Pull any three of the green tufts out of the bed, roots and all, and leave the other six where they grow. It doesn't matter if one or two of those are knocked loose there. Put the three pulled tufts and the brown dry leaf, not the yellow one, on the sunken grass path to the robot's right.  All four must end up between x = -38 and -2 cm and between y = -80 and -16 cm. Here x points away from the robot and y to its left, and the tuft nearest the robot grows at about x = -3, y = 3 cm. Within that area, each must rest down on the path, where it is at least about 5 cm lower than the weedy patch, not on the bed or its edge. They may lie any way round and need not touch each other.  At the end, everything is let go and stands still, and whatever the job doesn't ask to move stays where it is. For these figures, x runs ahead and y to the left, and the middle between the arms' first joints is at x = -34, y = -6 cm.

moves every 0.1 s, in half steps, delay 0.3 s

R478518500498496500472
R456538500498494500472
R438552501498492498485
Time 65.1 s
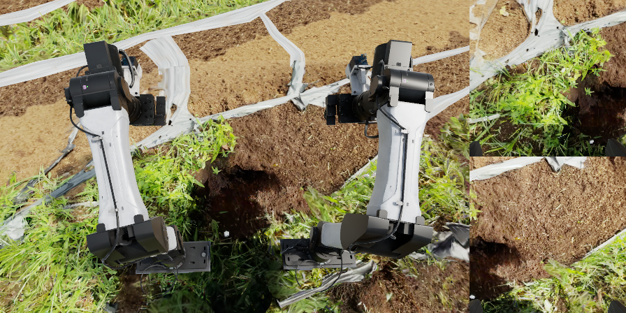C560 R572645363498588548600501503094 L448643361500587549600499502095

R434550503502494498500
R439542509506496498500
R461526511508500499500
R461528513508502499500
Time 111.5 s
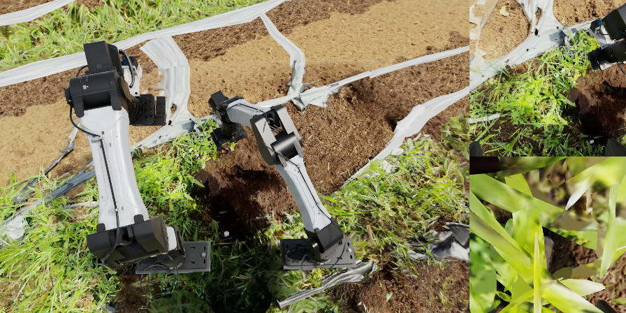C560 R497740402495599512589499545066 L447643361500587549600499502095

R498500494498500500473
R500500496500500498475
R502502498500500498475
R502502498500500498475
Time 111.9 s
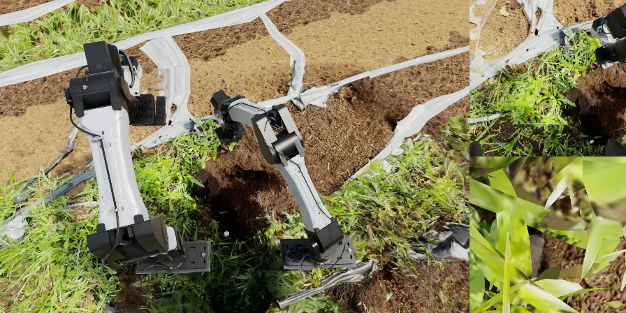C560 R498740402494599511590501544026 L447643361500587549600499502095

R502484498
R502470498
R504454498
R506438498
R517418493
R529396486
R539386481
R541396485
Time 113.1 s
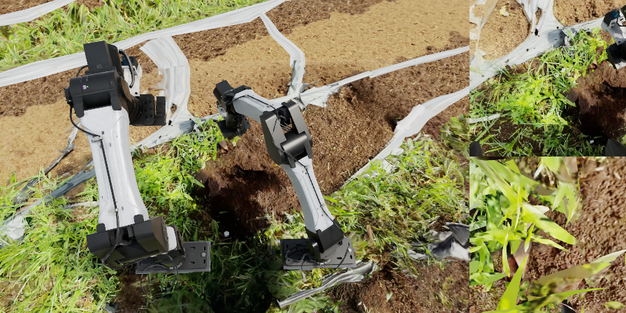C560 R502726400495599510590500543026 L447643361500587549600499502095

R504480498
R504480498
R502480500
R500480502
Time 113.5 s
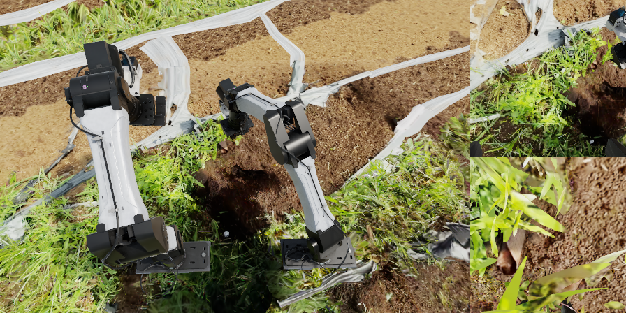C560 R504725399495599509590500543026 L447643361500587549600499502095

R498484504
R500492502
hold
R500504498
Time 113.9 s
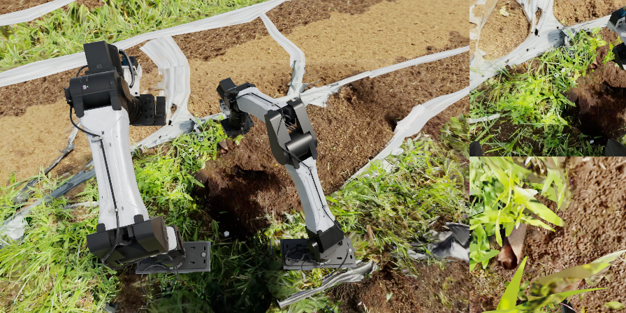C560 R505723399495599510590500544026 L447643361500587549600499502095

R500504498
hold
hold
hold
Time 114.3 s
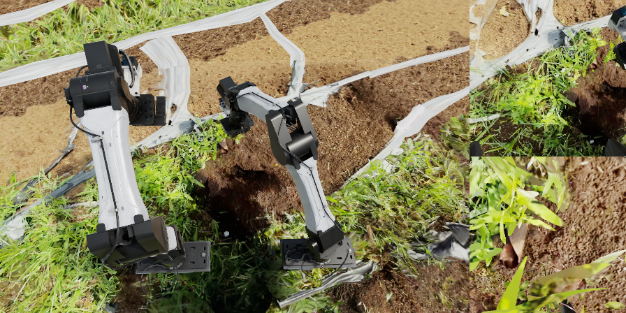C560 R505722399495599510590500544026 L447643361500587549600499502095

R521504484500510500490
R544508468500522500490
R563506455500532500490
R567498464504538502490
R556494477508538503490
R556498477508540503490
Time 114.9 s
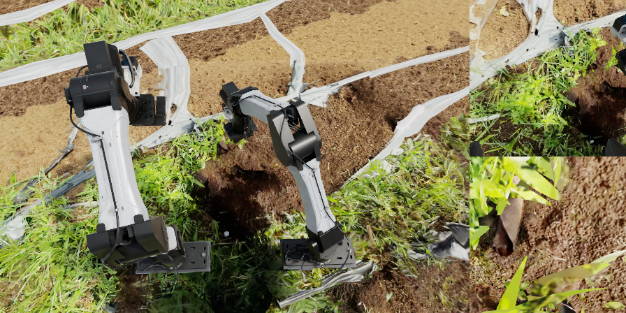C560 R509725393497600507591500541026 L447643361500587549600499502095

R558504473508540501490
R558506473506538500490
R560506473506540500490
R562506473508542499490
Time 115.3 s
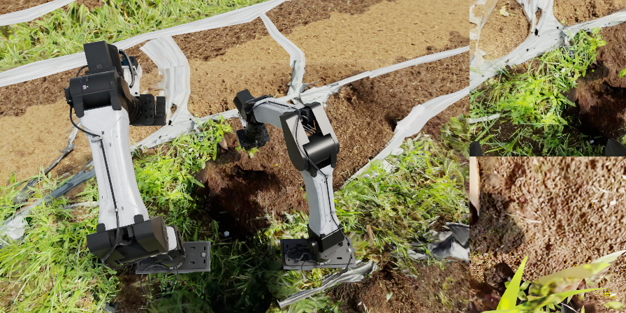C560 R520724385497600507597501525026 L447643361500587549600499502095

R558506471506540500490
R562506469506540500490
R562508471506540500490
R558510471504538498490
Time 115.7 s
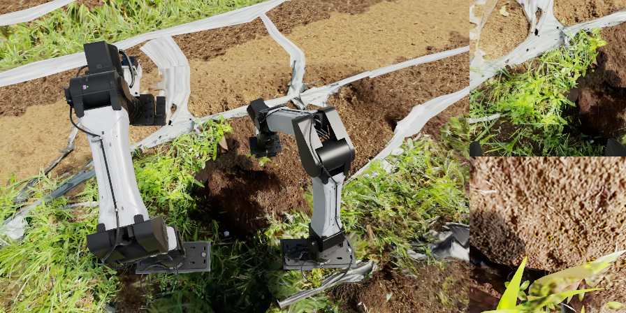C560 R530726377499600507600500507026 L447643361500587549600499502095

R560512469504540498490
R562514467504540498490
R559514465504538498490
R563514465504536498490
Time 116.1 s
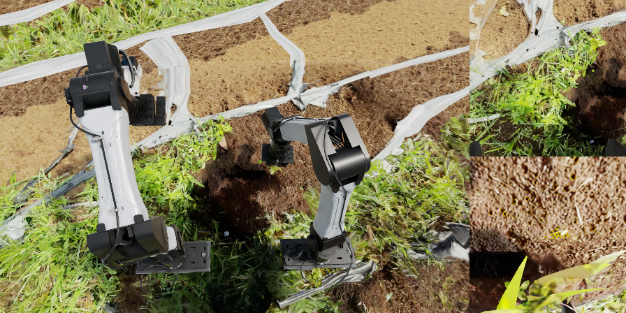C560 R539727369500600507599500489026 L447643361500587549600499502095

R563516465504536498490
R567518460504536498490
R567520456502538498490
R567520456502538498490
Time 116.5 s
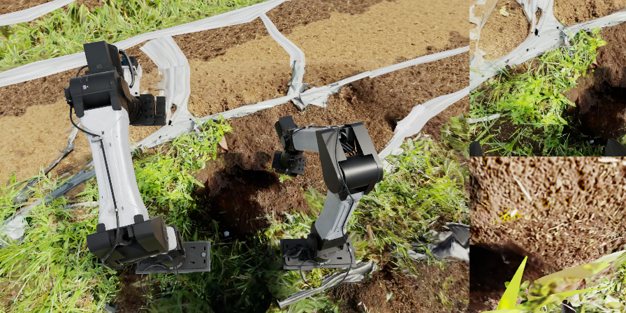C560 R549729362501600506596501471026 L447643361500587549600499502095

R565520459502536496490
R565522457502536498490
R565524455502536498490
R563524457502534498490
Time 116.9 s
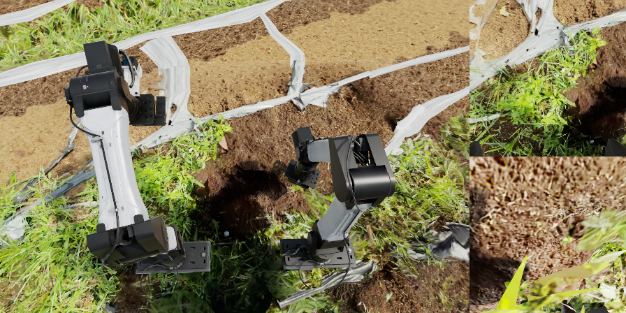C560 R559732353502600505589500454026 L447643361500587549600499502095

R563526457502534498490
R563526457502532498490
R561524457502530498490
R559530457502530498490
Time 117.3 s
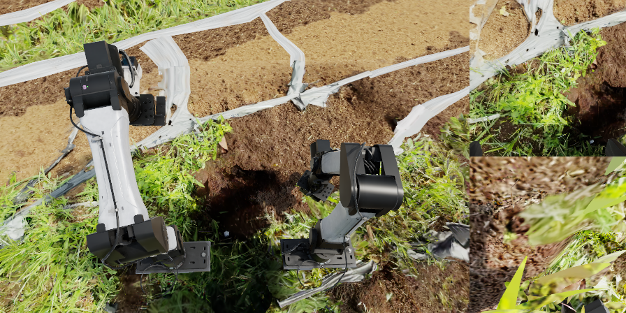C560 R570735344503600504578500438026 L447643361500587549600499502095

R557538459502530498490
R549538466500526498490
R542552469498518498490
R540564473500512498490
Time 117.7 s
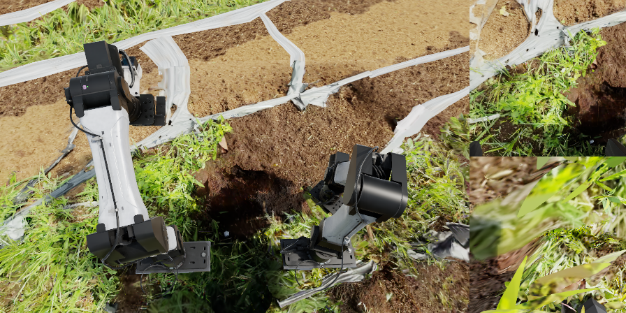C560 R579739335504600504564500423026 L447643361500587549600499502095

R536566475500508498490
R533570483
R528568502506498496490
R525566506508496495490
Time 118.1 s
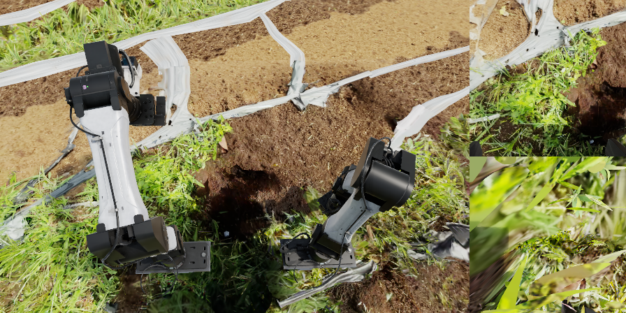C560 R586747328504600501552499415026 L447643361500587549600499502095

R521558506508496495490
R521544510508496495490
R517536513506496496490
R513532511504496498490
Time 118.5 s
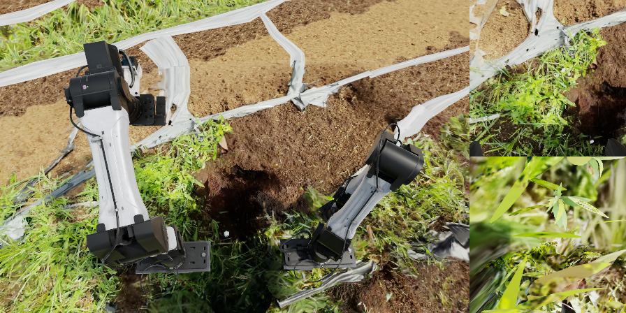C560 R588757325503600500551498414026 L447643361500587549600499502095

R507532507
R502530500
R500528496
R500528494
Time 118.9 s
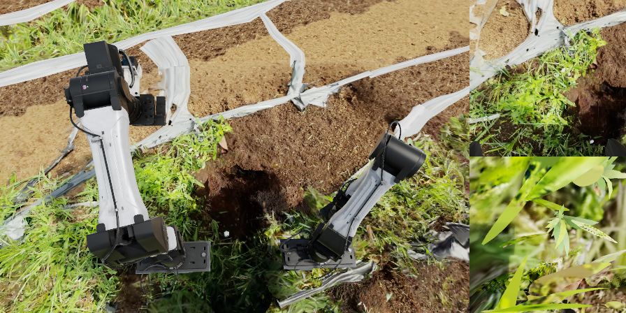C560 R591762326506600503552499415026 L447643361500587549600499502095

R500528494
R498524494
R496518494
R496512494
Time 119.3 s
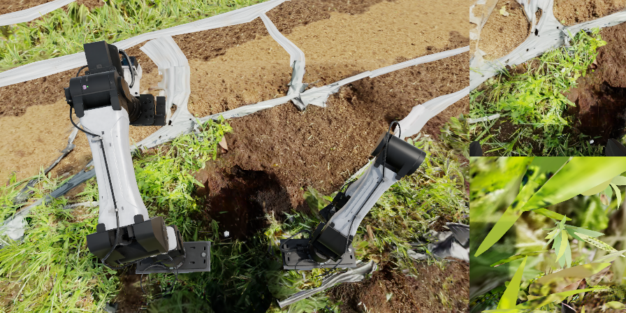C560 R592765326506600503552499415026 L447643361500587549600499502095

R493512493
R491512491
R491512491
R493510491
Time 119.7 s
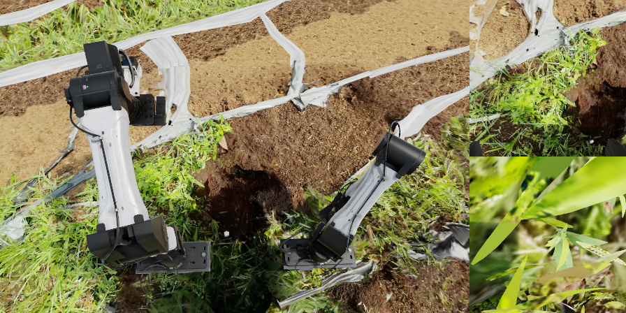C560 R592766327507600504552500415026 L447643361500587549600499502095

R496506494
hold
hold
hold
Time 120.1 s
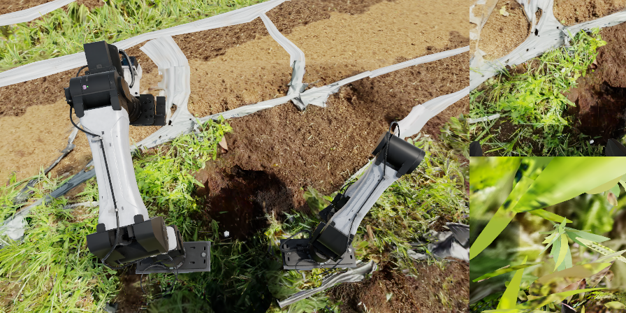C560 R591767326506600502552499415026 L447643361500587549600499502095

hold
R498500498500500500523
R500500498500500500523
R500500500500500500520
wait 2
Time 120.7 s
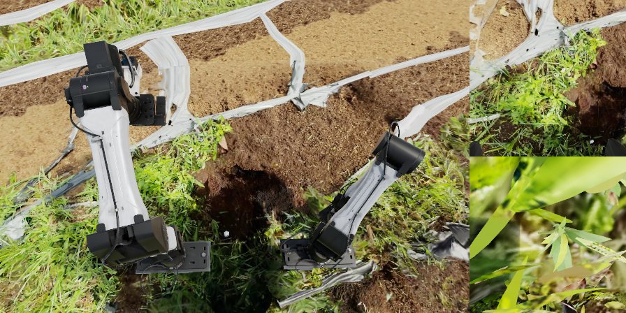C560 R591768326506600502552499415037 L447643361500587549600499502095

hold
R496472500
R494442500
R489402513
R475378518
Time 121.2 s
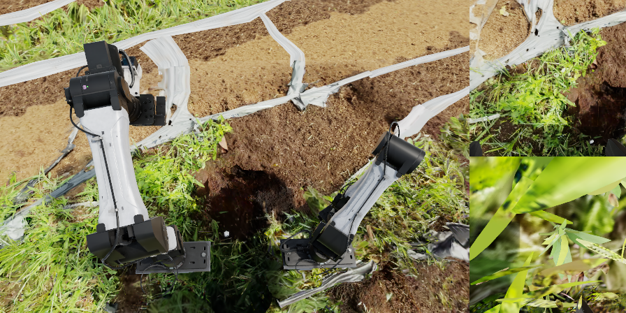C560 R591768326506600503552499415047 L447643361500587549600499502095

R444382525496490502500
R418398523492482505500
R405432512487480507500
R412454509486484505500
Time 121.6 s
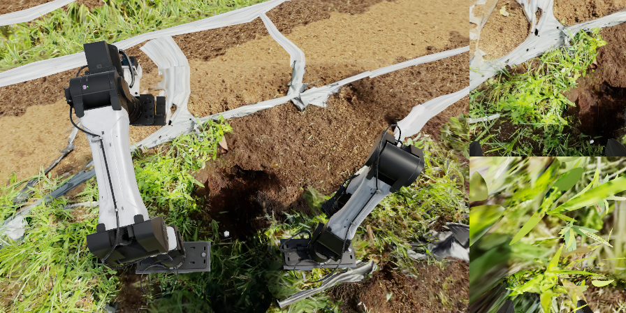C560 R591752332509599509555502417047 L447643361500587549600499502095

R425466516488486501500
R457474514492496499500
R462472527500496494500
R459468537501492492500
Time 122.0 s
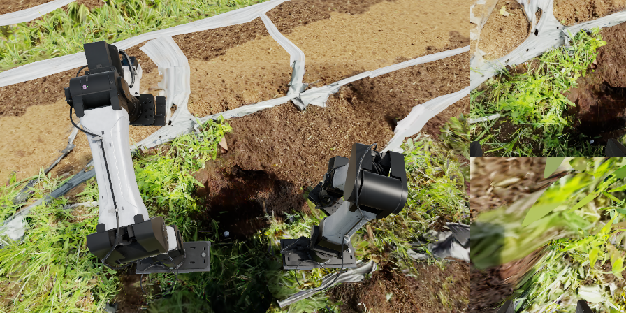C560 R577741337505599509569503428047 L447643361500587549600499502095

R444464551505484492500
R463468543505492494500
R465470541505494494500
R459472539503490492500
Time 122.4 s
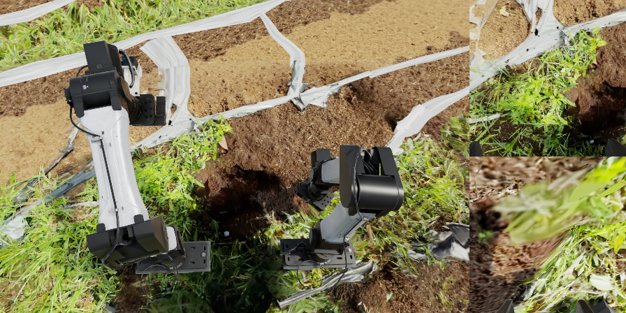C560 R568738341504600507576501435047 L447643361500587549600499502095

R442468549505482492500
R459476539503488492500
R463478535503490492500
R459476537503488490500
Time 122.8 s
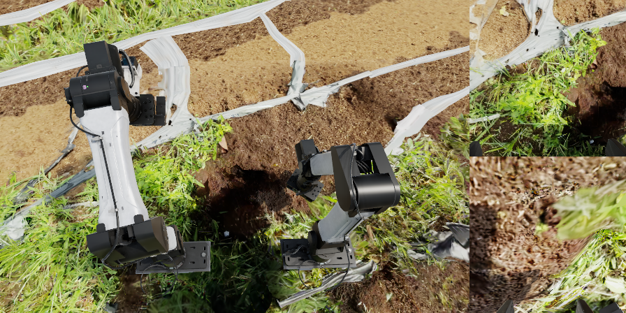C560 R559734348504599510582502443047 L447643361500587549600499502095

R444472547503484490500
R457476540505488492500
R459476539505488494500
R457478538505486492500
